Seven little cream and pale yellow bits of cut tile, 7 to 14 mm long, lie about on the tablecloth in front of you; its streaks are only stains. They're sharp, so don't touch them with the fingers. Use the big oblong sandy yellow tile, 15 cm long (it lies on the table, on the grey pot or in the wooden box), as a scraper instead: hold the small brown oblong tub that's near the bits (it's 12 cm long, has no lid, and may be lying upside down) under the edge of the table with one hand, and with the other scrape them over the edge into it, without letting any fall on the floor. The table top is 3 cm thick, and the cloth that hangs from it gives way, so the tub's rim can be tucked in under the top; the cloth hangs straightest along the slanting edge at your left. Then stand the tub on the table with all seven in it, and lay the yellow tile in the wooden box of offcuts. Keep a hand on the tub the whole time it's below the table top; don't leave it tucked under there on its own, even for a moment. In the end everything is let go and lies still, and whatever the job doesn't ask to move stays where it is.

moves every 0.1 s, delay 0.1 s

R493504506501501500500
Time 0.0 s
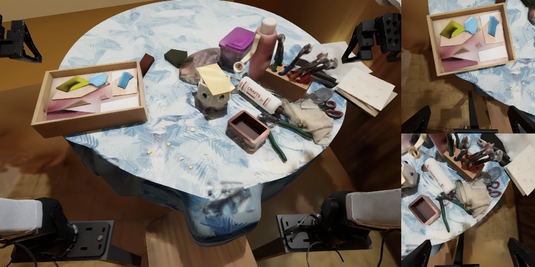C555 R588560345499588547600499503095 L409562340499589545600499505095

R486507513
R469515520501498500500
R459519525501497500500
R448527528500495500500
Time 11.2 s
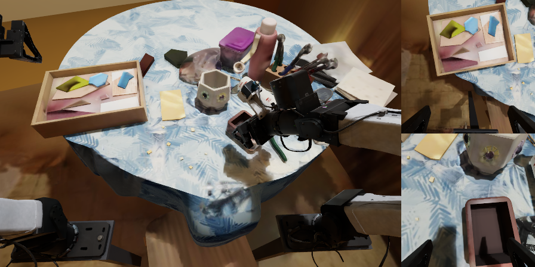C555 R535615342459576550578501562092 L409562340499589545600499505095

R491485505507493505500
R491486506507495505500
R492486507507496505500
R493486507507497505500
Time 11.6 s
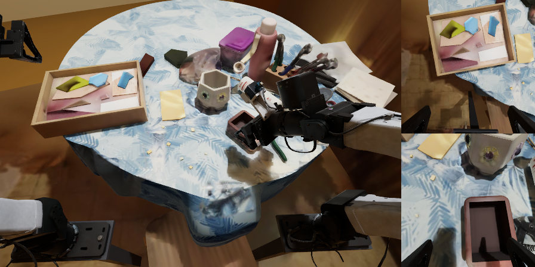C555 R536615341456575550576501565092 L409562340499589545600499505095

R494487506506498504500
R496491504504498503500
R498495503
R499499501
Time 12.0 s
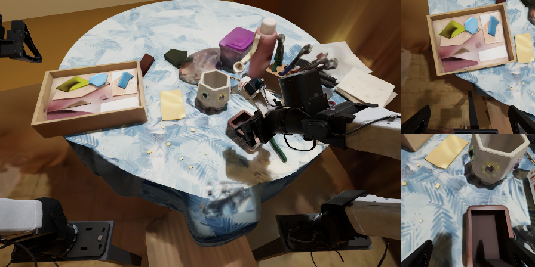C555 R534612343452571552574501567092 L409562340499589545600499505095

hold
hold
hold
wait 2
R501501500499501500460
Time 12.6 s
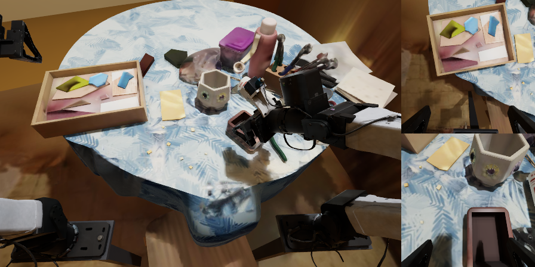C555 R533611343451570552573501568092 L409562340499589545600499505095

R501501500499501500460
R501501500499501500463
R501501500499501500483
R501501500499501500492
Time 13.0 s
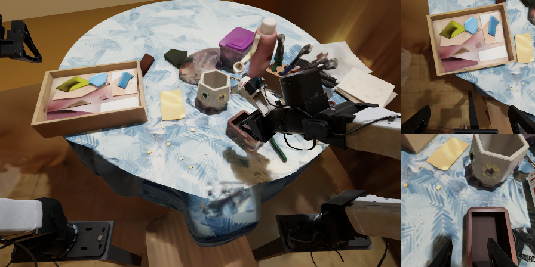C555 R534611343451570552574501568040 L409562340499589545600499505095

hold
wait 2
R497504505502500501500
R494507510505500502500
R493519511504500502500
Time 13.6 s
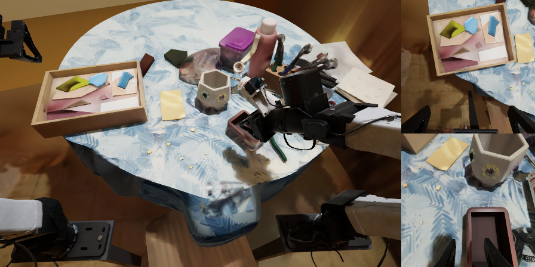C555 R533612344451570553574501568036 L409562340499589545600499505095

R493527511503500501500
R493526510
R493522510503500501500
R493516509503501501500
